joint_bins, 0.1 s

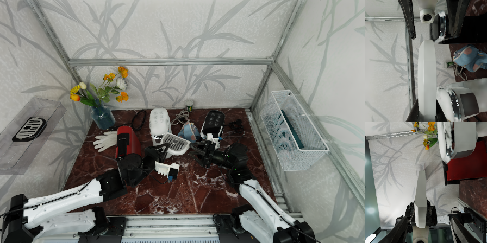R joints 15 54 26 28 -54 95, 236 -99 286, 35 94 -1, -9 3 -100, 55. L joints -60 63 45 8 -24 86, 237 8 309, 78 -61 -16, -12 11 -99, 16. Camera -120 -58 903, 64 0 -77, -1 -100 -1

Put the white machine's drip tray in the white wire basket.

131 131 130 129 131 127 147 128 128 128 128 128 128 0
